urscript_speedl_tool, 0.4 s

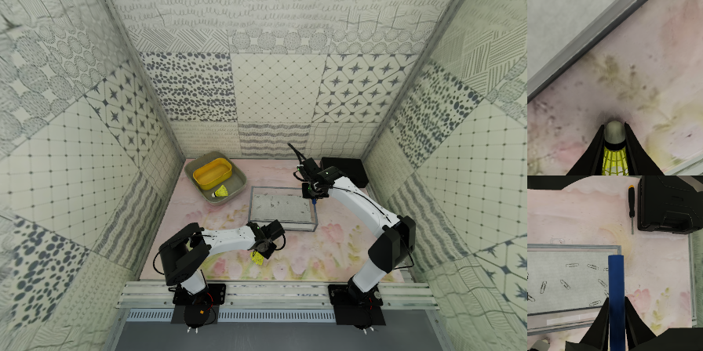R 222 682 460, 15 89 42, 99 -15 -5, 19. L 10 852 276, 14 97 17, 78 0 -62, 25. Camera 872, 0 77 64, 100 0 0

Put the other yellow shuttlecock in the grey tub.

speedl(in_tool([-0.024, -0.004, 0.025, 0.00, -0.02, 0.01]), a=5) # right
rq_move(255) # right
speedl(in_tool([0.017, -0.003, -0.080, 0.00, -0.01, 0.00]), a=5) # left
rq_move(200) # left
